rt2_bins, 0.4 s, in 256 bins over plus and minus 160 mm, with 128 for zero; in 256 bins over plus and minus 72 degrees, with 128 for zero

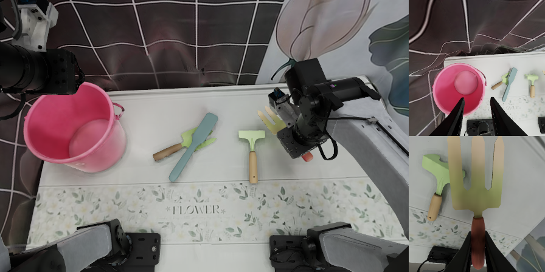R 233 -195 104, 10 -9 -99, 49 -86 13, 22. L 280 265 308, 50 -2 -87, -2 -100 1, 45. Camera -3 0 700, 40 4 -92, 2 -100 -4

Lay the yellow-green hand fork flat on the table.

0 117 64 102 129 117 94 255 128 128 128 128 128 128 133
